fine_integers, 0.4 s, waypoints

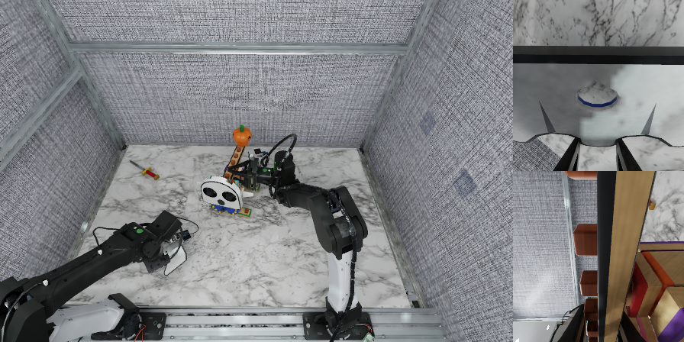R 419 18 206, 15 99 -1, -1 -1 -100, 26. L 191 260 66, 28 26 -92, -78 -50 -38, 33. Camera -128 -60 869, 64 -1 -77, 0 -100 1
41915,1816,20645,-15771,1303,-1084,2639,19060,26034,6570,-24341,13130,-1726,3327

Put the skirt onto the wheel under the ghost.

41914,1812,20656,-15772,1301,-1086,0,17197,22788,7862,-24590,9938,-6979,0
